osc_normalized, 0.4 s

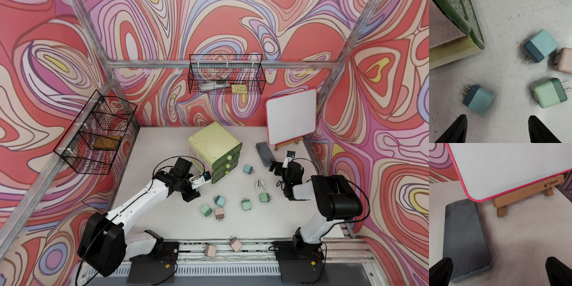R 410 -319 73, 92 -11 -36, -13 -99 -5, 94. L 235 136 106, 26 -38 -89, -93 -36 -11, 62. Camera -129 53 883, 64 0 -77, -1 -100 0

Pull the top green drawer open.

[0.000, 0.000, 0.000, 0.000, 0.000, 0.000, -0.99, -0.128, -0.267, -0.039, 0.146, 0.070, -0.429, -0.32]
